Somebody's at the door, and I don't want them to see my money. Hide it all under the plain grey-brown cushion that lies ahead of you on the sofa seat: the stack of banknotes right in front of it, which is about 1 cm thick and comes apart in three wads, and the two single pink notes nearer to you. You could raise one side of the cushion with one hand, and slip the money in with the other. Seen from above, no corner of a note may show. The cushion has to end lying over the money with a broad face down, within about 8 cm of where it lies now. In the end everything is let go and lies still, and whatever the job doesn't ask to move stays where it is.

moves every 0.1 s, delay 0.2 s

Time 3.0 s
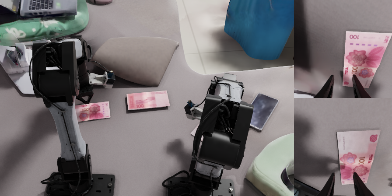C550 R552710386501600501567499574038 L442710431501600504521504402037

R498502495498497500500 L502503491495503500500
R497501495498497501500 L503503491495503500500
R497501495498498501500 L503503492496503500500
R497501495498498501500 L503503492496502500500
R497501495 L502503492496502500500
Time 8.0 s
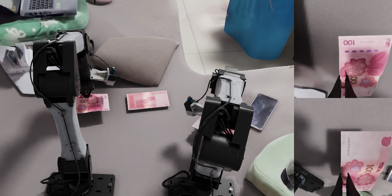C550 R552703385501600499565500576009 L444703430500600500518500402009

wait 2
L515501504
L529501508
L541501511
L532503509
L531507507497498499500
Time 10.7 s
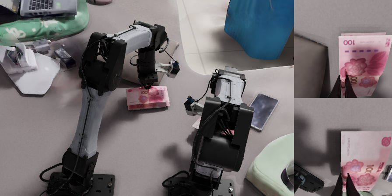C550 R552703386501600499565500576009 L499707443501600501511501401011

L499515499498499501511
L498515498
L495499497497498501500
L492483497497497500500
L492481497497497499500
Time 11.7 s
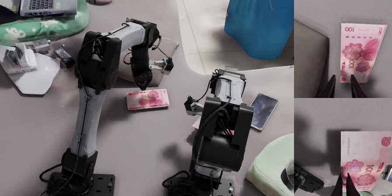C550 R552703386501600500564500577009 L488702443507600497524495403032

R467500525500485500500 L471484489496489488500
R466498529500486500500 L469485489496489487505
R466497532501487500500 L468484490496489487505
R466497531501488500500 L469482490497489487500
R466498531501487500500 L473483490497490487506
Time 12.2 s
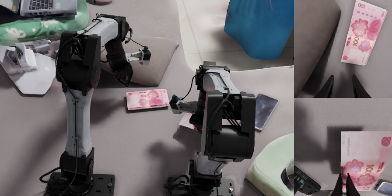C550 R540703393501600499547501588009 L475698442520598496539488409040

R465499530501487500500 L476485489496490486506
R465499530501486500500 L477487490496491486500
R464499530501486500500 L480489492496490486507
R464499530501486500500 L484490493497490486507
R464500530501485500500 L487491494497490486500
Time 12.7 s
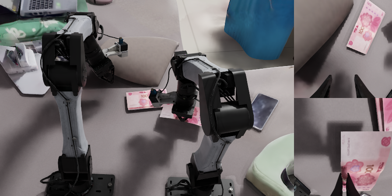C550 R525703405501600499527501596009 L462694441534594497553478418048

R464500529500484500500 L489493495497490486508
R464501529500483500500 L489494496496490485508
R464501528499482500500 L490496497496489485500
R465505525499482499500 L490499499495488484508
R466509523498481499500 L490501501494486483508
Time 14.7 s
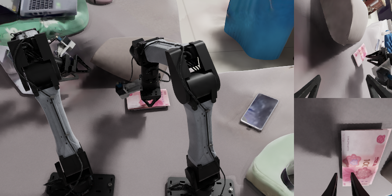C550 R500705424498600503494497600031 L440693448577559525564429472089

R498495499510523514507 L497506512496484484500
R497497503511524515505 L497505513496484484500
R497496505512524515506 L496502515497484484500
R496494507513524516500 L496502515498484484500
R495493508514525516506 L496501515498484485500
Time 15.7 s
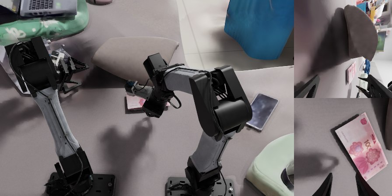C550 R502706415478593530548483586050 L439700454578540548542409507094

R497490512516525515507 L495484509506497498500
R497489513516526515505 L497486505506498499500
R498488514517526516506 L498488502505499499500
R498488514517526516500 L499489501505500499500
R500488514517527516506 L499490501504500499500
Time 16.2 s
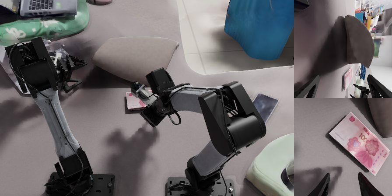C550 R501708413474585547571483569059 L438699457577536553537408509094

R499487515518527516500 L499494500
R500487515518528517506 L500498500
R501486515519528517500
R502487517519529518505
R502488518519529518500
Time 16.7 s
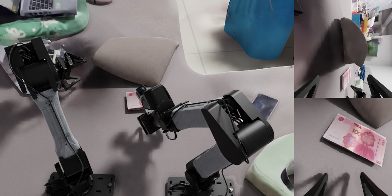C550 R501711410479574564589487544068 L438696457577533554536407505094

R502487518516523514500
R503488518514519512500
R502486518514517511500
R502491515512515510500
R502494512511514509500
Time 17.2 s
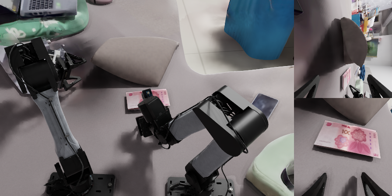C550 R501713412485566574596493526070 L438696457577533554536407505094

R502494513511513509500
R501491512511511508500
R502490510509509506500
R503490508507507504500
R503490507506506503500
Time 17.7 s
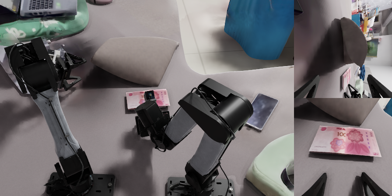C550 R501714414488560579599498516070 L438696457577533554536407505094

R503491507506505502500
R503491507506505502500
R503492506505504502500
R502495503503503501500
R501497502
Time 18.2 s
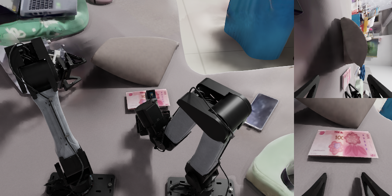C550 R502713415490557581599499513070 L438696457577533554536407505094

hold
hold
hold
hold
L506499502502494500500
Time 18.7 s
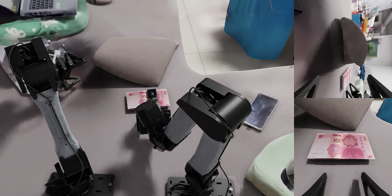C550 R502712416491556583599499511070 L438696457577533554536407505094

L513497505504488500500
L516493509507483501500
L513482522512481504500
L509476530515479505500
L506475531515477504500
L506476531515475503500
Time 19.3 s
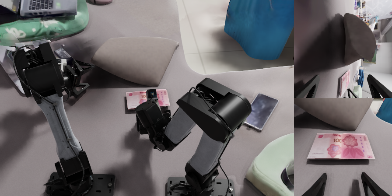C550 R502712416491556583599499511070 L447700454569533565533406512094

L507475531516474503500
L507475535516474503500
L507475539517474503500
L504479541515476502500
L502488539512478501500
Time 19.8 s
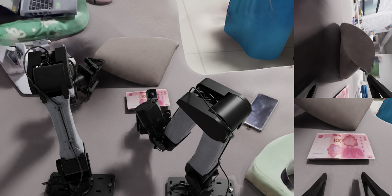C550 R502712415491556582599499511070 L456697461552528581534406510094

L498494536509483500500
L495491536509487500500
L492487528509490500500
L493487519508493501500
L495489513506495501460
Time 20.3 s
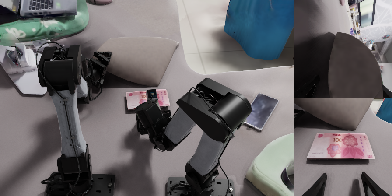C550 R502712415492556582599499511070 L459698471539523589533406510094

L497491512506496501460
L498493511504497500460
L498495510503497500473
L498489513500497500475
L497483516496497500475
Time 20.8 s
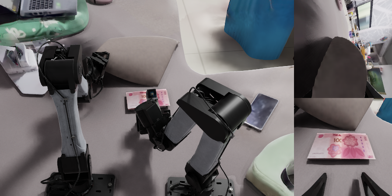C550 R502712415491556582599499511070 L459696472538522590533406509061

L497476520491497499475
L496472520487496498490
L496470522484496497490
L496470522483496497490
L496471523482496497490
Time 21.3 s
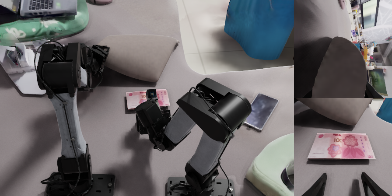C550 R502712415491556582599499511070 L459690478538535586534409522061

L496473522482496498490
L496475521482496498490
L496477522482496498490
L497482523483496498490
L497485523484497497490
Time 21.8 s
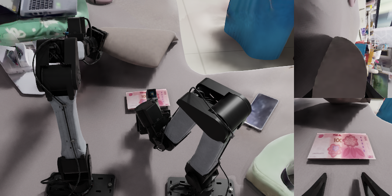C550 R502712415491556582599499511070 L458681485537552577533415541061

L498489521485497498490
L498491519486497498490
L498495513490497498490
L498497512491497498490
L499498511491497498490
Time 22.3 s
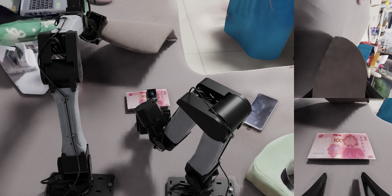C550 R502712415491556582599499511070 L457676493537564567533424556061

L499498513490497498490
L499501509493497499490
L499502508493497499490
L499502508493497499490
L498501510492497499490
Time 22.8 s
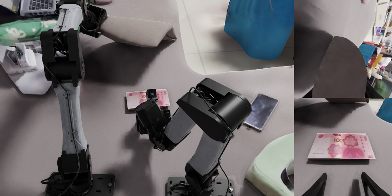C550 R502712415491556582599499511070 L457674496537569562532428561061

L499502510492497499490
L499504508493497499490
L499505505495497499490
L499506503497497499490
L499507502497497499490
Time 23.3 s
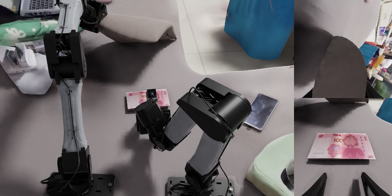C550 R502712415491556582599499511070 L457672499538573557532432566061

L499507502497497499490
L500507502497497499490
L499506502497497499490
L499506502498497500490
L499506501
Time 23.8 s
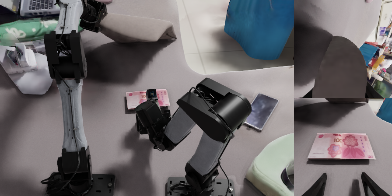C550 R502712415491556582599499511070 L457672499538573557531432567061

L499506501
L499506501
L499506501
L499505501
L499506501
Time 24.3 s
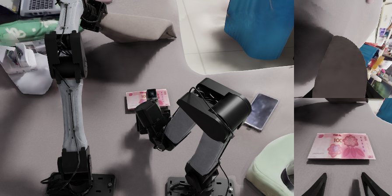C550 R502712415491556582599499511070 L457672499537573557529433568061

L499505501
L499505500
L499505500
L499505500
L498505499
L499504498
L499504498
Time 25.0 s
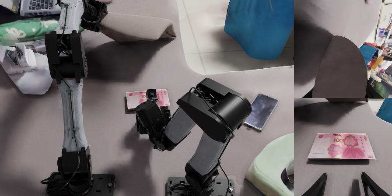C550 R502712416491556582599499511070 L457673500537573558529432567061

L499504498
L499504498
L499504498
L499504498
L499504498
L499503498
L499503498
L499503498
L499502499
L499502499
L499502499
L499502499
L499502499
L498502499
L499502499
L499502499
L499502499
R498504503 L499502499
R496508507 L499502499
R495510513501499500500 L499502499
R494508517502499501500 L499502499
R494503524504498502500 L499502499
R494502527504497501500 L499502499
R493501532505495500500 L499502499
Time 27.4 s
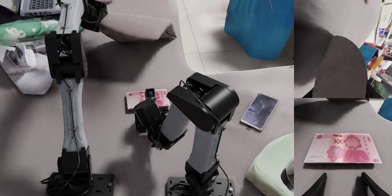C550 R501714420491555583599500511070 L457673500537573558529432567061

R491501534505492500500 L499502499
R490501537504491500500 L499502499
R488502538504491500500 L499502499
R486502540503492500500 L499502499
R485503541502493499500 L499502499
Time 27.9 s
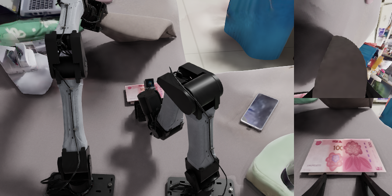C550 R499714435487550585599501514070 L457673500537573558529432567061

R489503527501494499500 L499502499
R489506526500495499500 L499502499
R490512526498497498500 L499502499
R493514521497498497500 L499502499
R493514523496499497500 L499502499
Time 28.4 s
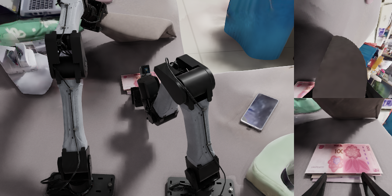C550 R494712450483545588598502518070 L457673500537573558529432567061

R494516523495499497500 L499502499
R496518519495499497500 L499502499
R497518518495500497500 L499502499
R498520514494500497500 L499502499
R497519517495500497500 L499502499
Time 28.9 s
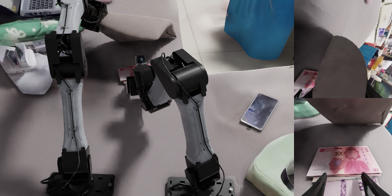C550 R491711461483544588598502518070 L457673500537573558529432567061

R500519510495500497500 L499502499
R501519507495500497500 L499502499
R501519506495500497500 L499502499
R500518507495501497500 L499502499
R500518507496501497500 L499502499
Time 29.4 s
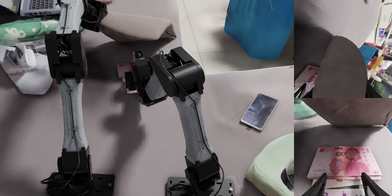C550 R489711468484545588599501517070 L457673500537573558529432567061

R501518506496501498500 L499502499
R501518506496501498500 L499502499
R502518505496501498500 L499502499
R503517504496501498500 L499502499
R504517501496501498500 L499502499
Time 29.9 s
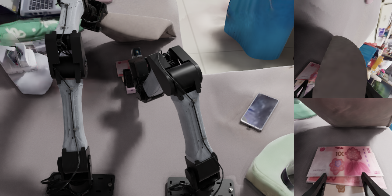C550 R487711471484545588599501517070 L457672500537573558529432567061

R505518499496501498500 L499502499
R505518498496501498500 L499502499
R505518499496501498500 L499502499
R505517499496501498500 L499502499
R505515498496501498500 L499502499
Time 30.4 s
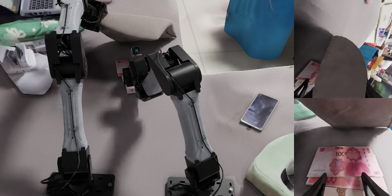C550 R487712472485546588599501517070 L457672500537573558530432567061

R504512497497500498500 L499502499
R504512497497500498500 L499502499
R504512497497500498500 L499502499
R504511497497500498500 L499502499
R504511496497500498500 L499502499
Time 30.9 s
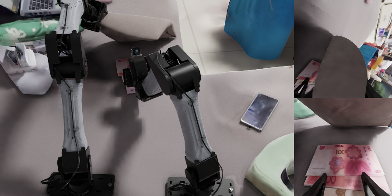C550 R487713473485546588599501516070 L457672500537573558530432567061

R504511496496500498500 L499502499
R504511496496500498500 L499502499
R503510496496500498500 L499502499
R503510496497501498500 L499502499
R503510496497501498500 L499502499
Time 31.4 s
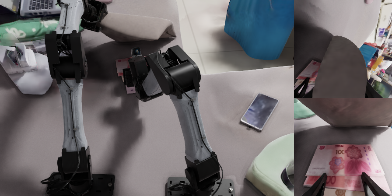C550 R487713473484546588599502517070 L457672500537573558530432567061

R503510496497501498500 L499502499
R503510496497501498500 L499502499
R503510496497501498500 L499502499
R503510496497501498500 L499502499
R503509496497501498500 L499502499
R503510496497501498500 L499502499
R503509496497501498500 L499502499
R503509496497501498500 L499502499
R504509490496501498500 L499502499
R504507484496501498500 L499502499
R506507477496501498500 L499502499
R507507471495501498500 L499502499
R507507467494500497500 L499502499
R505507466494500497500 L500502499
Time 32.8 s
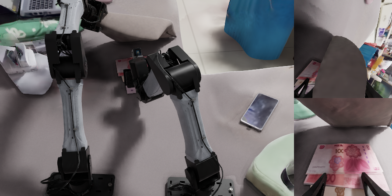C550 R488713470485545588599502516070 L457672500537573558530432567061

R504502467494500497500 L499502499
R503496469494500498500 L499502499
R501484472495499498500 L499502499
R499473474497499498500 L500502499
R500475467497499498500 L499502499
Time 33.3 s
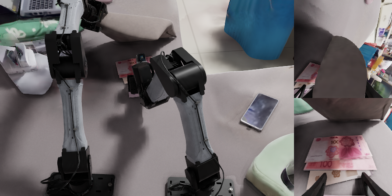C550 R493713460488552584599500514070 L457672500537573558530432567061

R499477463499499500500 L499502499
R496475474503499502500 L499502499
R495477478504500504500 L499502499
R495478482505500504500 L499502499
R495478480504500504500 L500502499
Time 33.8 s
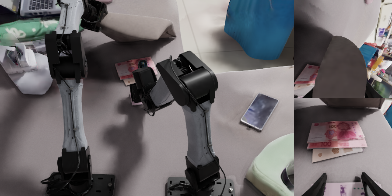C550 R496714449491560579599497514070 L457672500537573558530432567060

R494479482504500504500 L500502499
R494481485505500505500 L499502499
R493482488506499505500 L499502499
R492483490506499505500 L499502499
R492484491506499504500 L499502499
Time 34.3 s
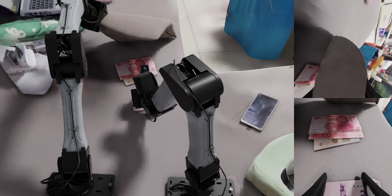C550 R498714442492561578599497513070 L457672500537573558530432567060

R492485491505498504500 L500502499
R492486490505498504500 L500502499
R492487491505498503500 L499502499
R491487493504498503500 L499502499
R491487494504497503500 L499502499
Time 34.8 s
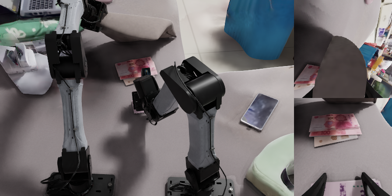C550 R498714439492560579599498511070 L457672500537573558530432567060

R490487495504497503500 L500502499
R490486495504497503500 L500502499
R490486495504497503500 L499502499
R490486495504497503500 L500502499
R491487497503498503500 L500502499
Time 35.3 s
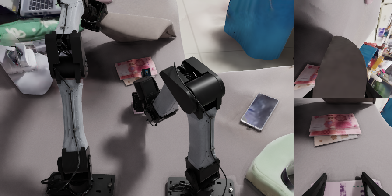C550 R498714439492560580599498511070 L457672500537573558530432567060

R492487502504499503500 L499502499
R494488505504499503500 L499502499
R495488506504500503500 L499502499
R496488506504500503500 L500502499
R496488506504500503500 L500502499
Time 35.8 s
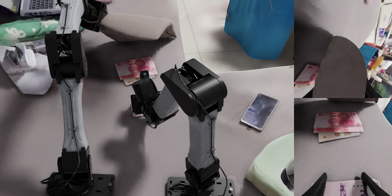C550 R497714436491561579599497514070 L457672500537573558530432567060

R496490506504500503500 L499502499
R497492506503500503500 L499502499
R497494505503500502500 L499502499
R497495505 L500502499
R498495504 L500502499
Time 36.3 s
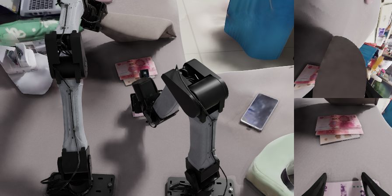C550 R496712437490559580599499514070 L457672500537573558530432567060

R499497503 L499502499
R500498502 L499502499
R500499502 L500502499
L500502499
L499502499
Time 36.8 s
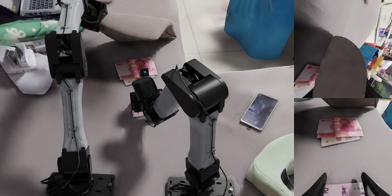C550 R496711437489558581599499514070 L457672500537573558530432567060

L500502499
L500502499
L500502499
L499502499
R501498498497494496500 L500502499
R501495496494487492500 L500502499
R501493493491481489500 L500502499
R502492491490479487500 L499502499
R501499487488477485505 L499502498
